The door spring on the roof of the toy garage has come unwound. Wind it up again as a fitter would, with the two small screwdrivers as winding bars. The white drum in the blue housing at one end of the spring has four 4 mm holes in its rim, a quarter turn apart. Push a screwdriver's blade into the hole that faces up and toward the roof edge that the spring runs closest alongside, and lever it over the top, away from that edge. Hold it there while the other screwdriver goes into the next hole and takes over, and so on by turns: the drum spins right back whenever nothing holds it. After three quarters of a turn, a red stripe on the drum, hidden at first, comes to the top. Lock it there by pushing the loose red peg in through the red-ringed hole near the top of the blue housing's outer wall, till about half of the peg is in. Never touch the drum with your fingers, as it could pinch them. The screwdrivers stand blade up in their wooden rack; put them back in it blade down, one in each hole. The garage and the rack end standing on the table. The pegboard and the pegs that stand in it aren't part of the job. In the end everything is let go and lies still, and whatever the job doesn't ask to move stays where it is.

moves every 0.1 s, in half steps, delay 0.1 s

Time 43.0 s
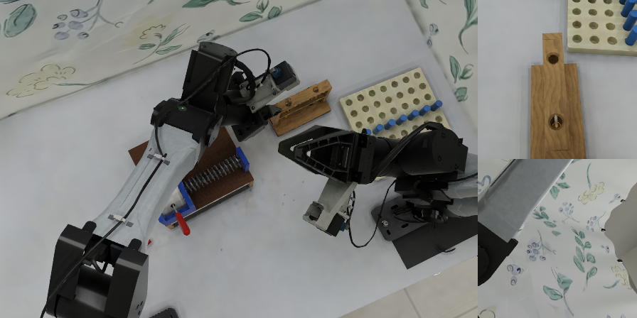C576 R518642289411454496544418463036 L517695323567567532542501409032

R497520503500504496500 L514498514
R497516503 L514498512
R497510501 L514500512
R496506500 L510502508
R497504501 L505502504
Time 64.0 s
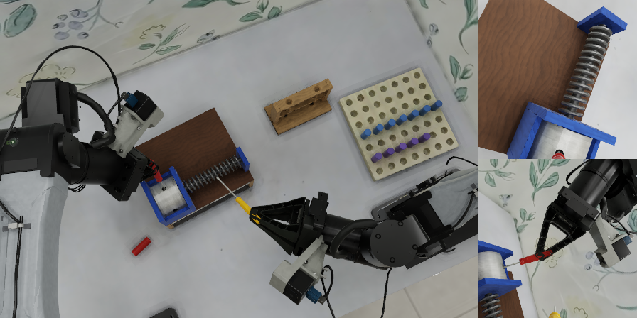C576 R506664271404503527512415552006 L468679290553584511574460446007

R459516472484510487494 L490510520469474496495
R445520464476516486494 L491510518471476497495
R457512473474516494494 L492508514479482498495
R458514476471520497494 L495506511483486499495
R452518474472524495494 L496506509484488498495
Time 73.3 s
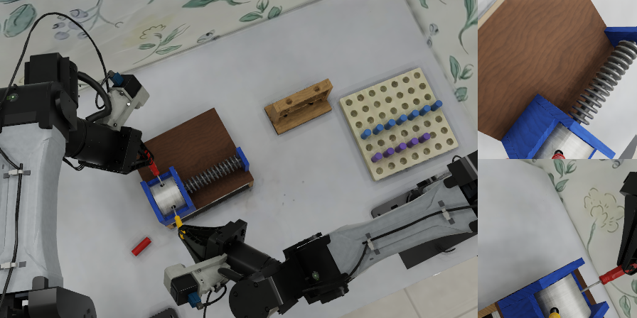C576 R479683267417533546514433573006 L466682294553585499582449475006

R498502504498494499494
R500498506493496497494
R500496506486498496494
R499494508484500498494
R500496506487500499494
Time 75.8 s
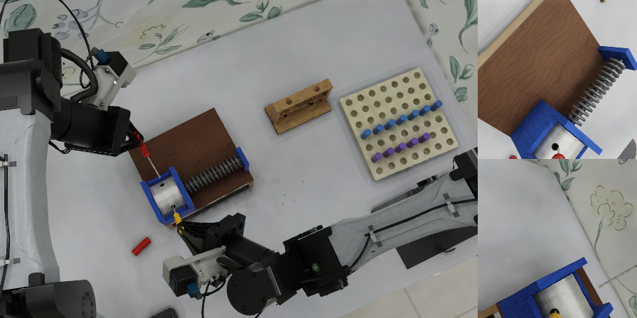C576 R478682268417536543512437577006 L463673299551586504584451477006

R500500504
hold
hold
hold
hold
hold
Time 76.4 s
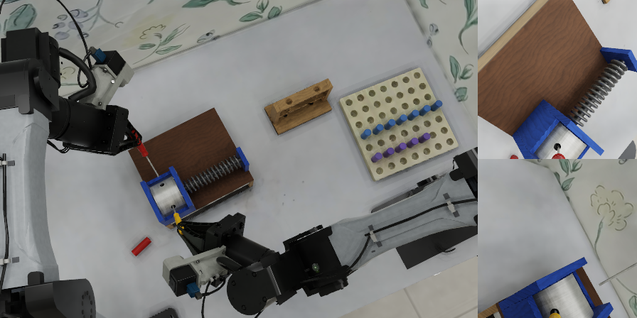C576 R478682268417536542512437577006 L462673300551586504584451478006

hold
hold
R500498504494500498494 L494496508506504502495
R500496506491500496494 L487494516511506505495
R498492510485500494494 L473504508518518514495
R498490510482500492494 L462518497524530525495
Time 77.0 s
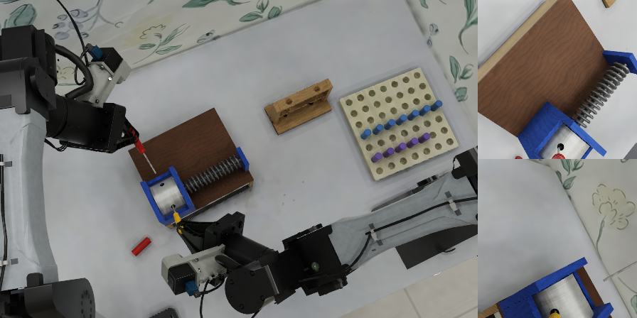C576 R478682269418539541510439579006 L460672301549587507585454475006

R496486514478500491494 L449534472530546536495
R494484515475498487494 L442544441533558546495
R494484515470498488494 L432548413535568551495
R493482517470498488494 L425552398532576552495
R493484517469498487494 L418560384524580551495
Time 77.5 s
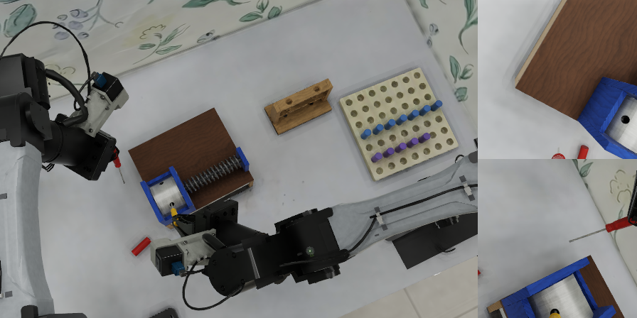C576 R476679272422554533504452587006 L448682291529595514581484443006

R492484518469498487494 L419566378519586547495
R492484518470500488494 L436556383514590549495
R491486518473500487494 L457544389512592550495
R491488518475500487494 L481528410513588553495
R491488518475498487494 L494518422512582555495
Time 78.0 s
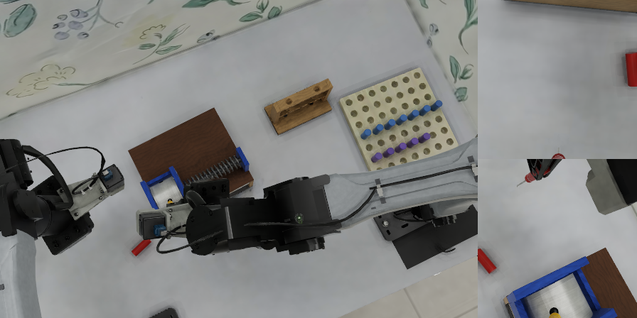C576 R475677276428566520499470595006 L436692271509598516551509414006

R491490518475498487494 L504510439508570549495
R489490517476500486494 L509508452507560542495
R488492519476500486494 L507510466503546529495
R488492519476500486494 L507514473500536522495
R490494520475498487494 L505514483496524514495
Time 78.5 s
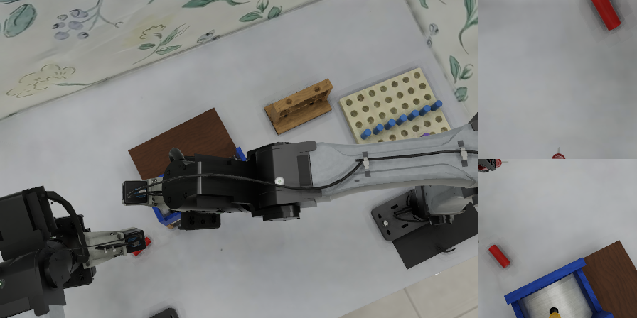C576 R472676280436576506496490599006 L436691261491597524512525404006

R490496520475498487494 L505516487497516507495
R490496520475498487494 L504516491496512505495
R488498519476498486494 L504516491497510503495
R488500519476498486494 L518510488498514504495
R489500517476498486494 L532506485501518503495
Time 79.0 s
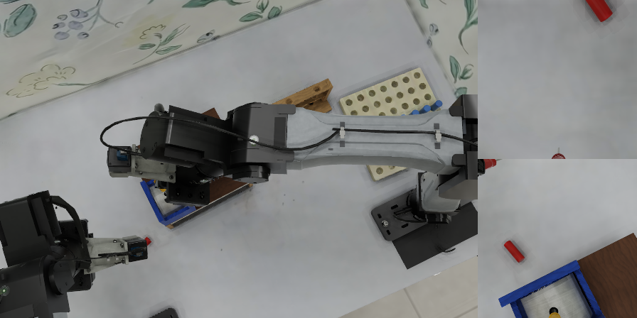C576 R470676285445583487497513599006 L436691260489596525503525403006

R489502517478498486494 L562492480504528500495
R489502517478498486494 L584486474505534498495
R489504517477498488494 L604480474505540498495
R489506517475498487494 L609478478504540502495
R491508516475498487494 L616472481501540503495
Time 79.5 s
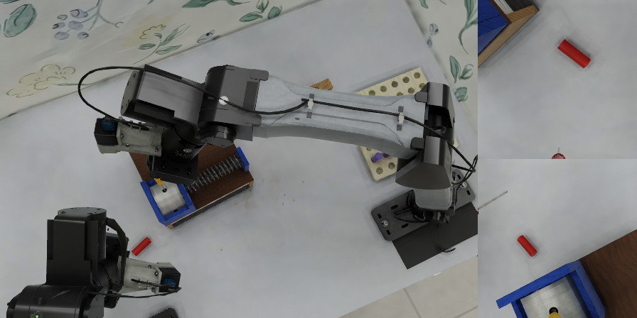C576 R467677289454584471500533595006 L455689255497596528471526408006

R489510515477498488494 L618462486503536503495
R490510513479496489494 L619462491511534505495
R492510510482496491494 L617466494520534508495
R492510508486496492494 L587472504533528509495
R495510507492496494494 L560474518543520507495
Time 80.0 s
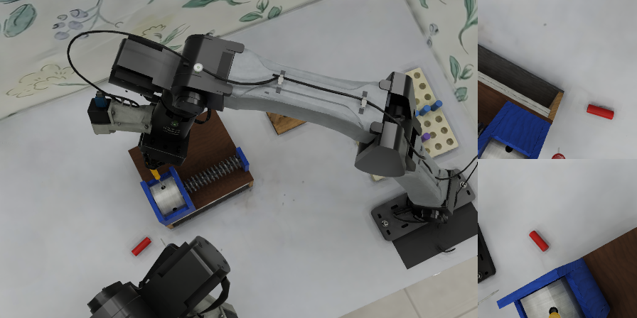C576 R466679293461581457505549587006 L481684252503594533437528428006

R497508503495494496494 L524480531538510503495
R497506501499494497494 L502494538529504503495
R498506499500494500494 L485508535517500505495
R498506499500494500494 L478518528510502508495
R501506498503494499494 L482514518506502507495
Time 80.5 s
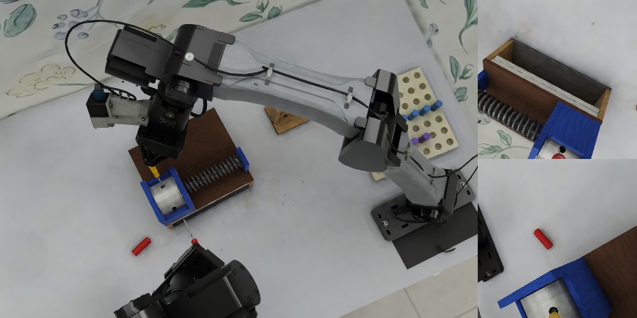C576 R465680294463580453506553585006 L484682258506587549434540436006

R499504497503494499494 L486510507502504505495
R499504497504494500494 L492506503
R499504497506494502494 L493506501
R499504497506494502494 L496506500
R502504496 L496508500
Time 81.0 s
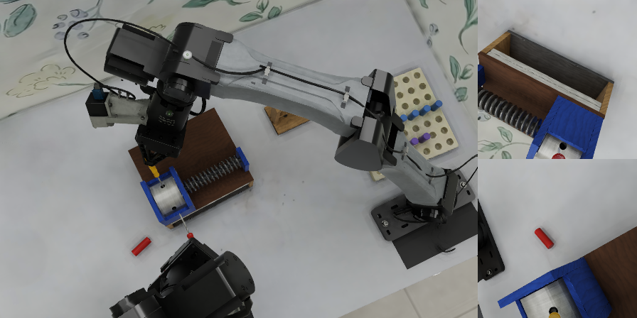C576 R465680294464580452505553584006 L483682259505587549432539438006

R502504496 L496506500
R501504498 L498504499
hold
hold
hold
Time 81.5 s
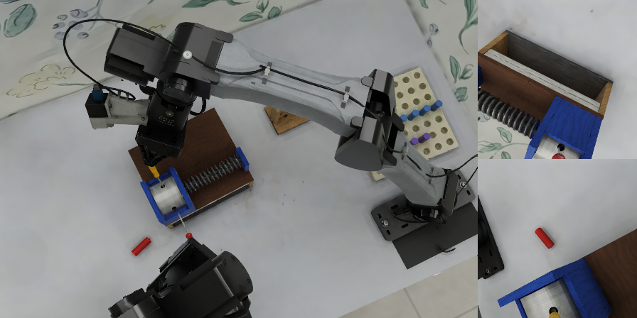C576 R465680294464580451504553585006 L483683259504587549432539438006

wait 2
L497500503500498500495
L491502505499498502495
L492506508500498504495
L494508508500500506495
L496510509499500508495
L495510513498500510495
L496510509498500510495
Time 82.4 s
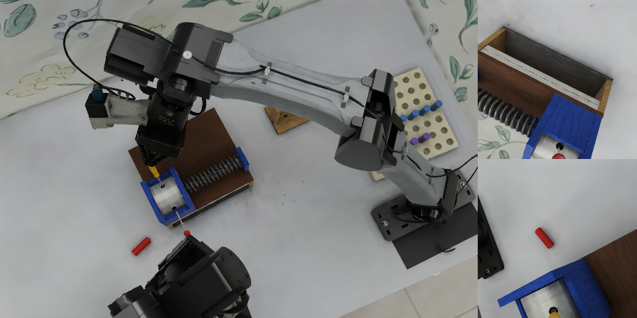C576 R465680294464580452504553585006 L482684260503587549432538437006

L495506507499500508495
L497504503
L497504503
L498504504
L498504504
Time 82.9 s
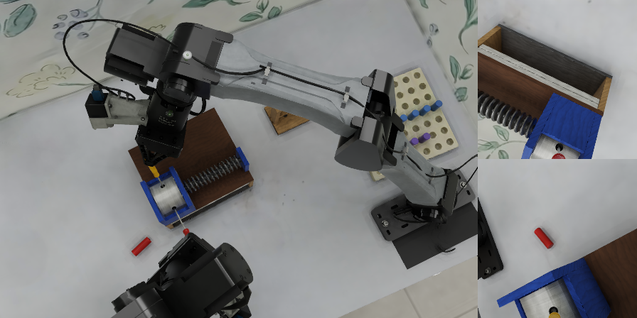C576 R465680294464580452504553585006 L482685261501587549431536437006

hold
hold
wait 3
L498498499
L497496501
hold
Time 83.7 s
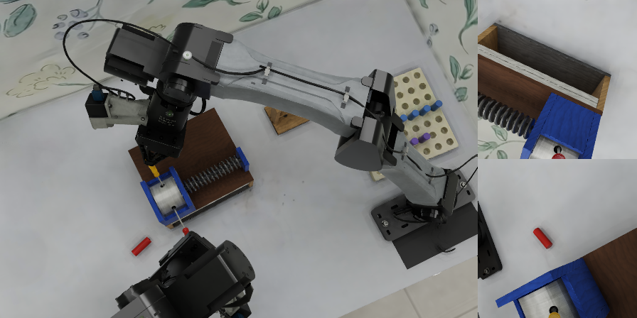C576 R465680294464580452504552585006 L481685261499587549431535437006

hold
L501496498
L501496498
L501496498
L503496499
L503496499
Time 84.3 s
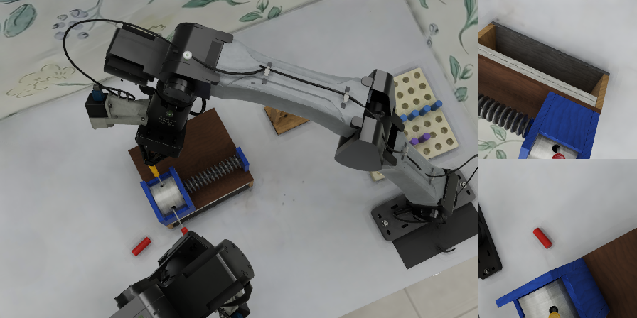C576 R465680294464580452504552585006 L481685261499587549431534437006

L502496501
L502496501
L502496501
L502496501
L502496501
L502496501
L504494500503500497495
L504494500
L504494500
L504496502
L504496502
L502496501
L502496501
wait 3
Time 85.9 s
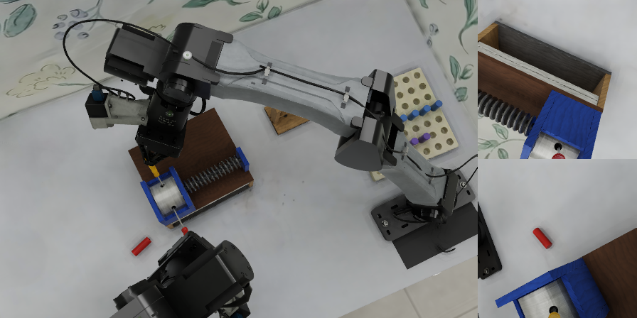C576 R465680294464580452504552585006 L481684261499587549431535437006

hold
hold
L500500506498496495495
L498502510498492490495
L499502513495492487495
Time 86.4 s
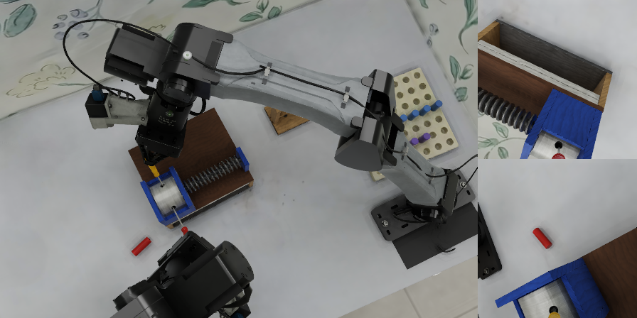C576 R465680294464580452504552585006 L481684262499586550432537436006

L499504513493492486495
L502506505491496490495
L503510503493500495495
L502512501
L501512503
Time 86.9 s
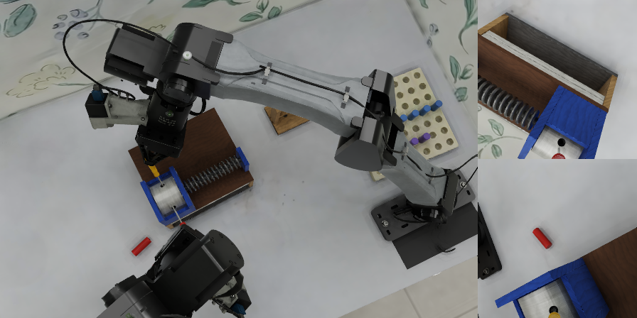C576 R465680294464580452504552585006 L481683263502587549438540433006

L502512501
L500512500
L500512500
L500512500
L500512500
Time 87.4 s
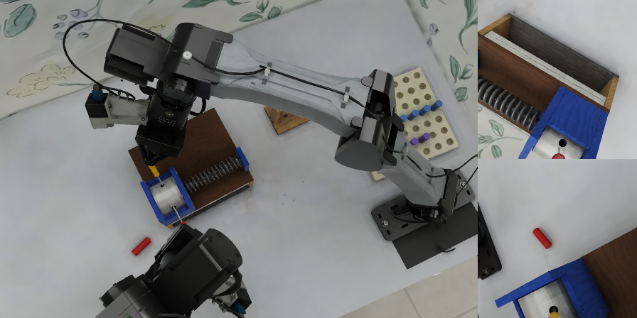C576 R465680294464580452504552585006 L481683264503587549438540433006

L500512500
L500512500
L500512500
L500512500
L502506496
L505500493
L506492492
L507486488
L506486485497502497495
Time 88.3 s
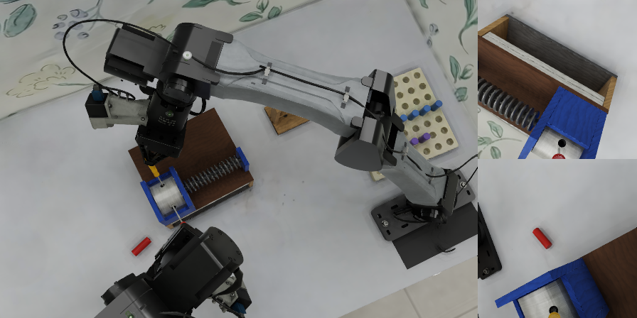C576 R465680294464580452504552585006 L481683263503588548437539432006

L504488486498502490495
L500494489495504491495
L498498488495506491495
L497506497494506498495
L497510501494506504495
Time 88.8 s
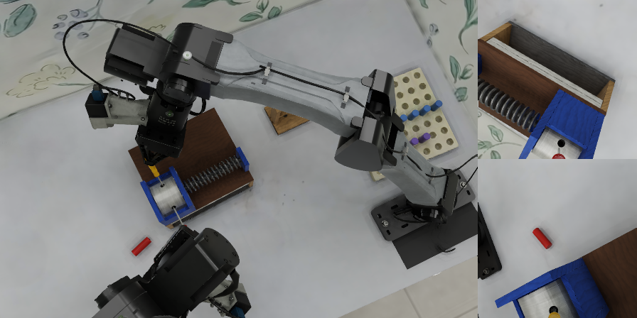C576 R465680294464580452504552585006 L481682262506588546438540432006

L498510499496506505495
L499510497497506503495
L500506496
L500506496
L500506496
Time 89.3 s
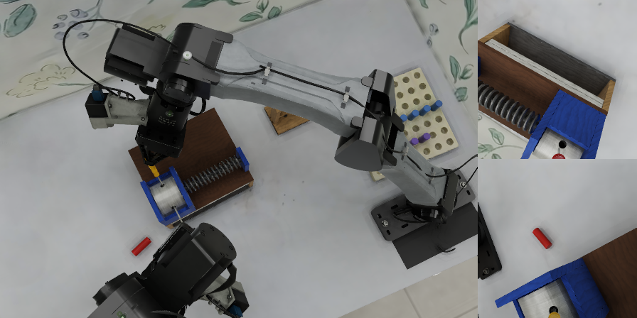C576 R465680294464580452504552585006 L481682263507589545436539433006

L498506495
L498506495
L498506495
L497506497
L497504497
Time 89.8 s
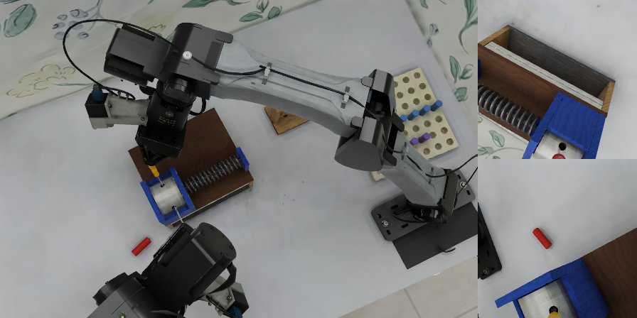C576 R465680294464580452504552585006 L481683262507589544436538434006

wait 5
L498502499
L499502497499500502495
L498502499
hold
hold
hold
L498504504498500504495
L497508507499500508495
L495512511498502510495
L494514515497502512495
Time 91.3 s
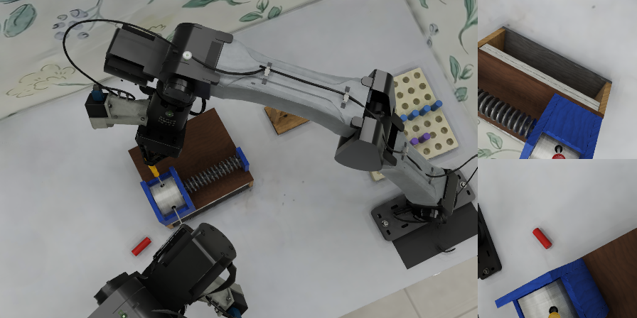C576 R465680294464580452504552585006 L481684262506590543435537434006

L495510513498500510495
L495508511500500506495
L496506509
L496506509
L499508508
